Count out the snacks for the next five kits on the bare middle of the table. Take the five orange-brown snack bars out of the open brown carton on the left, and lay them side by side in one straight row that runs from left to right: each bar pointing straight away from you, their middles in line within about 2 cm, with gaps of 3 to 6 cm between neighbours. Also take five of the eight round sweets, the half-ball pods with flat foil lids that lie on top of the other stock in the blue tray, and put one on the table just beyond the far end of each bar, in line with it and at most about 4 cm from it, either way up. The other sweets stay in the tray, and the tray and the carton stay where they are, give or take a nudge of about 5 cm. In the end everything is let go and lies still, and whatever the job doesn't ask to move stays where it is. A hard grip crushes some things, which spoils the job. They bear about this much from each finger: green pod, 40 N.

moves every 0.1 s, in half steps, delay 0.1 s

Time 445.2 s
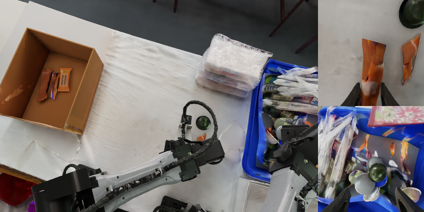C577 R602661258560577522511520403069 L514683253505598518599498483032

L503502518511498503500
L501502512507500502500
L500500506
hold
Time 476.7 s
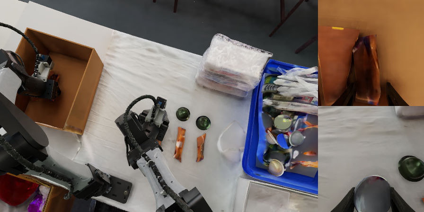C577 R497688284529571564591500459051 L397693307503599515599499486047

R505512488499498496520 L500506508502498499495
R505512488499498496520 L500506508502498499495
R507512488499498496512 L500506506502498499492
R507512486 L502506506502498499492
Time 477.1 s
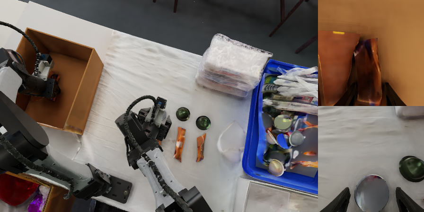C577 R497688285529570565591501459070 L397693308503599516599499487042

R505510488 L502506506502500499492
R503504495 L503506503500500500492
R500502500 L504506501500500500492
L504506501499500498492
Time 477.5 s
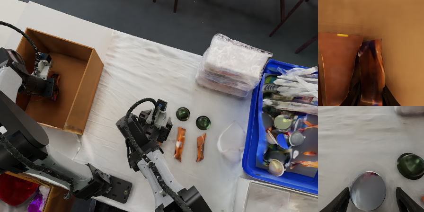C577 R498690283529570565591500459071 L396694308502599517599500488032

L506506498499502498492
L506506498498502499495
L506506498499502498495
R501472498 L506490498499502498506
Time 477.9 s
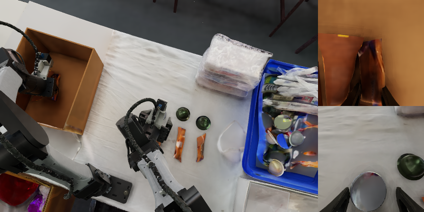C577 R498690283529570565591499459071 L396694308502599517599500488031

R499442498 L506472498
R500418500 L504444499
R495398505 L501414498
R499426502 L497408497
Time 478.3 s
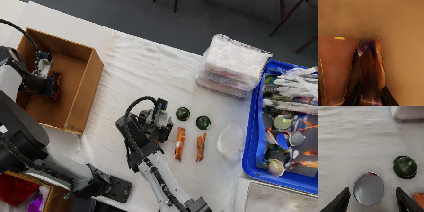C577 R498683283529570565591499459071 L397692309504599516599498487031

R503462495 L498410492
R506488490493500498500 L499430488
R503490495 L499448488
R500486500 L499460488
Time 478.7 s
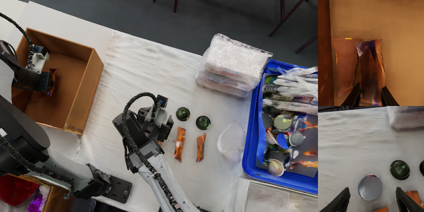C577 R498678283530570564591499459071 L397684310505599516599497487031

R497484503 L496464491
R495484505 L495464495503498505500
R497486505 L493462496503498505500
R497492503 L493466498503498505500
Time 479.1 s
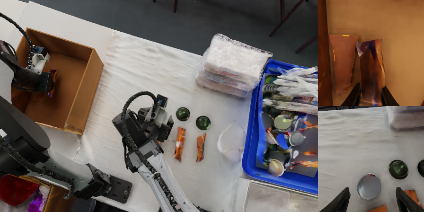C577 R498677283530571564591498459071 L398683309505599515599497487031

R498496501 L491476498503500505500
L495490497
L497502497
L497506497
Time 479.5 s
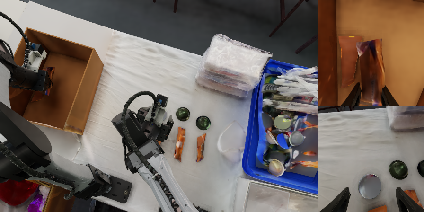C577 R498676283530571564591498460071 L398679309503598517599499487031

L497506497
L498504499
L499504498
L500504500
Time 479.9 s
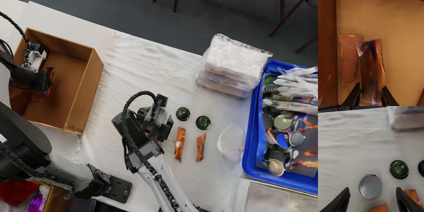C577 R498676283529571564592499460071 L397679309503599517599499487031

L500504500
L500504500
L500504500
L500504500
L500504500
L500504500
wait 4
R522494496498502501500 L507478496
R543488491497504503500 L514452492
R583478478491508506500 L525400483
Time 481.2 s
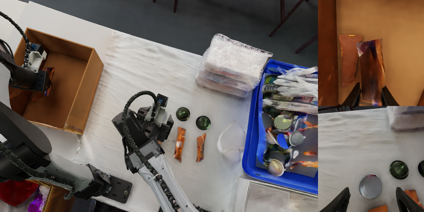C577 R499675283529571565591500459071 L398679308503599516599499487031

R614480464483510507500 L532348479
R636486450475510507500 L554318469
R636492443470508506500 L576320451
R633498438467504509500 L615378418495500495500
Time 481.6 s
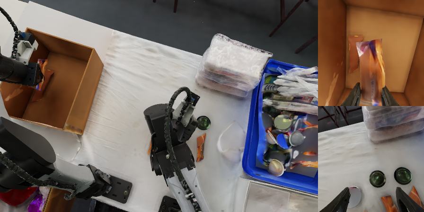C577 R519665282531572562585507448071 L401658308501598520599502486031

R624500438466500511500 L640430395490498492500
R622494443466498513500 L655474383488496493500
R614484455469496516500 L654494385490494494500
R613488460470496518500 L646512395493492498500
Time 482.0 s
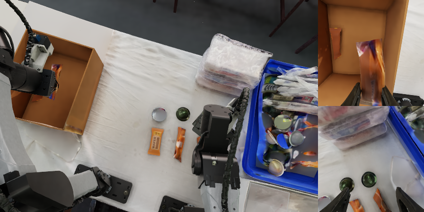C577 R545661273534580549578505437071 L423646294503598518598501481031

R613500460469498523500 L637526402496490499500
R613522458466500528500 L622558412498486499500
R613530458466502530500 L608584422498484501500
R614536462467504531500 L593608436500482500500
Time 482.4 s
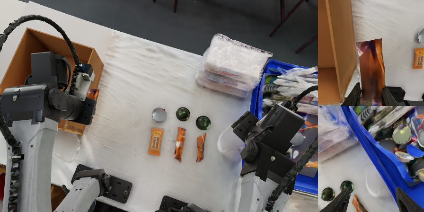C577 R570657267532588536570504429071 L448652277505599514597498476031

R614538464469506531500 L587614452506480500500
R611538465469510533500 L582616464511478501500
R606540462469512533500 L582612472515478500500
R576536466475508529500 L567586487516476498500
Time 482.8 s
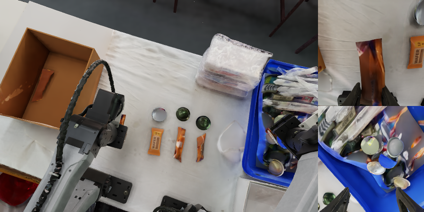C577 R594659263524595520562501421071 L464673263503600509596499474031

R548534469478506526500 L554564500515476496500
R506530476483500523500 L531530517515476494500
R490526484488498518500 L515512519514480496500
R480526487491496515500 L505500517512486497500
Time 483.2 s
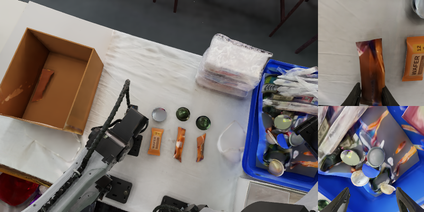C577 R605661259518598512557499418071 L472683260503599512598499479031

R483526490493496512500 L501500510506490500500
R484524494495496512500 L495500505504492501500
R484524496495496512500 L495502503504494501500
R486522495494498510500 L494502502
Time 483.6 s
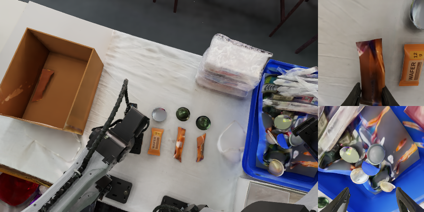C577 R604661258516598511558499419071 L472683262504599515599499483031

R491520498496498507500
R494512500
R496504499
R498502499
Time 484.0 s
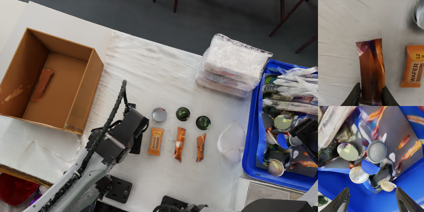C577 R603664258513599509559500419071 L472684262503599516599500484031

R498502499
hold
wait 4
R513514503499486498495 L499508498
R526528505497470497495 L499516498
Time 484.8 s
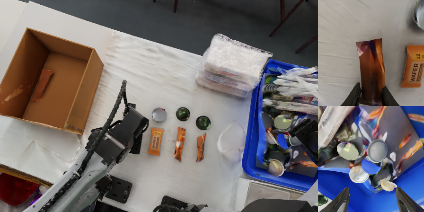C577 R603664258512599509559500420070 L472684262503599516599500484031

R545550513496450493495 L499530496
R561566519494434491500 L499536496
R557562520497444490500 L500534500
R549550520501458489500 L503528503
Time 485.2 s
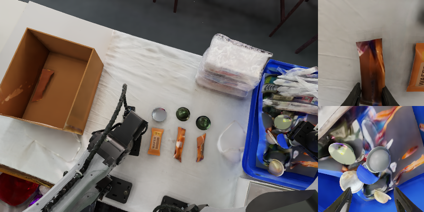C577 R607673258509599507576498435064 L470688260502599515599500484031

R539530521505474488500 L506522507
R532526519506486490500 L506518509
R522530513504492493500 L506518507
R517532510503496497500 L505518505
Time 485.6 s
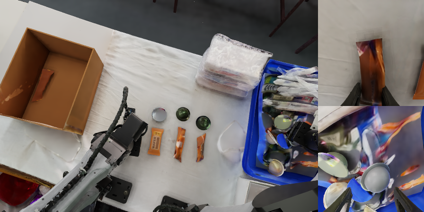C577 R611679261511599509584495446064 L470692260503599516599500484031

R512522507 L505512503
R514510507 L503506503
R512504505503500497495 L505502503500500500520
R509504504503500497495 L502502501500500500520
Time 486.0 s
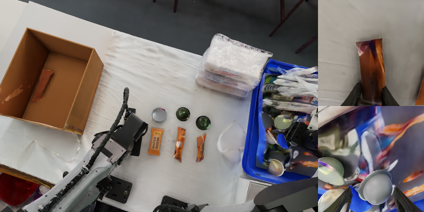C577 R612682261511599509585495447063 L471694260503599516599500484035

R507504504503500497492 L502502501498500501512
R507504502501500498492
R505502505502500499492
R503502505502500499492
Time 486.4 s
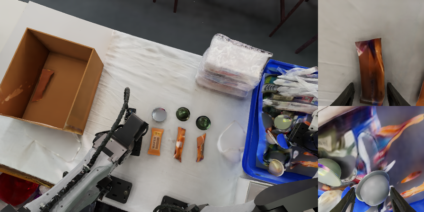C577 R613682261512599510584495446052 L471694260503599516599500484050

R501502504502500499492 L503496503
R501504504500500500492 L502496501
R501504502500500500492 L502498501
R500502500498500501492 L503496503
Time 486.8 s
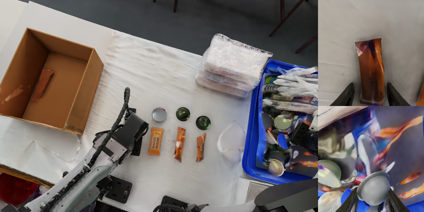C577 R613682261513599511584495446043 L471694260503599516599500484050

R500502500498500501495 L503496503
R502502499498500501495 L503498503
R499476498498500501506 L503468503
R499450496 L502440501
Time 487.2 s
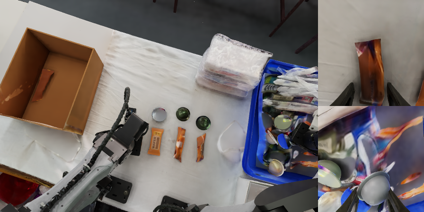C577 R613682261512599511584495446043 L471694261503599516599500484050

R497426497 L502420499
R497410495 L493418489
R494428493 L484454477491500506500
R489450490 L480484472490500509500
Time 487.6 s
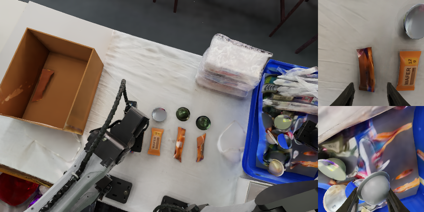C577 R614676262512599511584496446043 L474681264507598521599497484050

R487464489 L481504474490500509500
R492466492 L487506481491500506500
R497466495 L490504486495500503500
R497464497502500493500 L491504490
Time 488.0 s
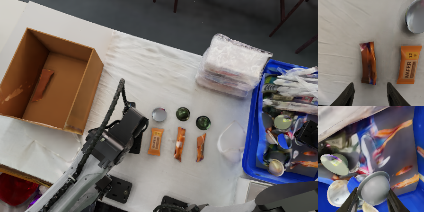C577 R613675261510599509584497446043 L472680262504598518599498484050

R499464498502500493500 L494502491
R502468499504500493500 L496502493
R502478499 L497502495
R502492501 L498502499
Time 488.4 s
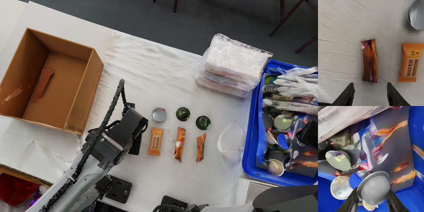C577 R613671261512599510584495446043 L471680261503599517599499484050

hold
R502504499 L499504498
R502504499 L499504498
R501504502 L499504498
R501504502
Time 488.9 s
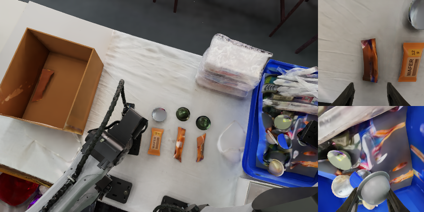C577 R613670261513599511584495446043 L471680261503599517599499484050

R502504499
R502504499
R500504500
R501504502
R500504500
R500504500
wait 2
R500504500
R500504500
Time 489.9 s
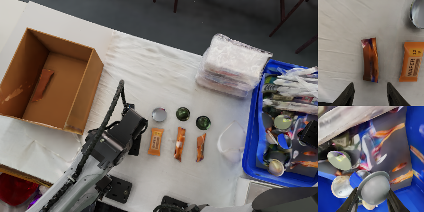C577 R613670261513599511584495446043 L471680261503599516599499484050

R490480501499500502500 L487484507501500502500
R482456503497498503500 L475468515503500505500
R436438509495496505500 L452434531506498509500
R394428514493494506500 L437402544509500512500
R346446514494494508500 L418384551513500517500
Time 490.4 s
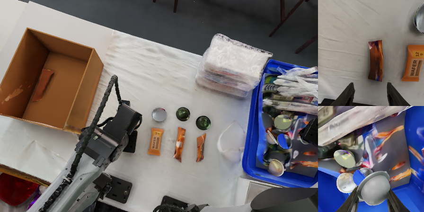C577 R610665263513599511585495448043 L467676264502598518599500488050

R325462509492496508500 L408382545510504522500
R322484506492502508500 L401388539507506525500
R330496508492504508500 L399392539505508528500
R337504510493508506500 L388412546503508526495
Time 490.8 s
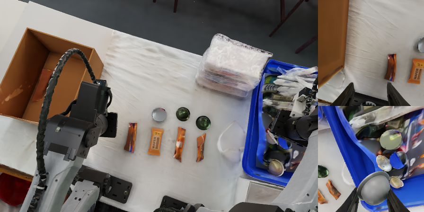C577 R582659267508599509590497456043 L454657275494596527600507494050

R340504511493508506500 L381430552503508526495
R342510513495510503500 L373456560504510524492
R346516514495512503500 L374472571506512523492
R349528515495514503500 L373478583512512522492
